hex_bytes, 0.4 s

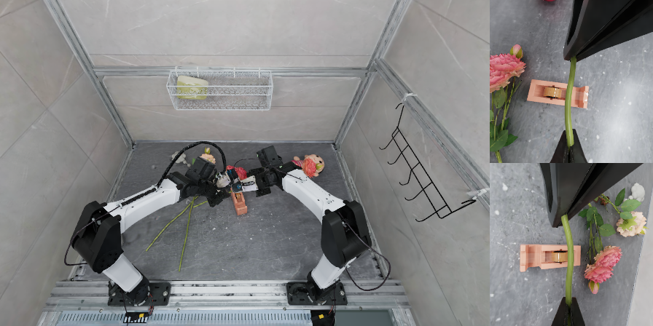R 18 732 484, -52 80 29, -28 -48 83, 4. L -65 745 452, 57 78 26, 42 -1 -91, 4. Camera 895, 1 77 64, 100 -1 0

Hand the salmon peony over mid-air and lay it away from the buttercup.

8017F67F9800800800FF08027F27F48328127FBB03
